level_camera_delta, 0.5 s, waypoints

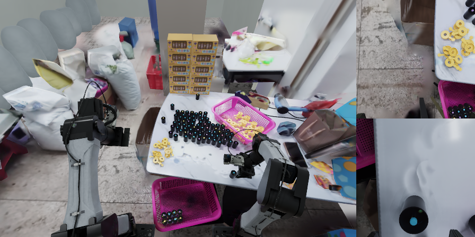R 296 779 360, -31 95 3, 16 2 99, 64. L -246 529 379, 1 87 50, 100 0 -3, 92. Camera 846, 0 74 68, 100 0 0

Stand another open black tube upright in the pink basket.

R497509499501500500501 L500500500500500500500
